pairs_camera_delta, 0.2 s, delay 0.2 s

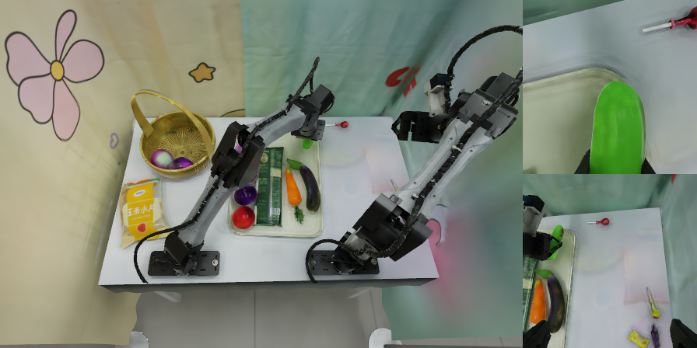R 371 -111 727, -10 -15 98, 99 5 11, 93. L 168 -134 1032, 23 15 96, 95 19 -25, 30. Camera 902, 2 -49 -87

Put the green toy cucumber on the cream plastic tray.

R: rotation rx=+0.1 ry=+0.0 rz=+0.0 grip=+1 | L: position x=-2 y=+15 z=+20 rotation rx=-0.5 ry=-1.6 rz=-2.9 grip=-7
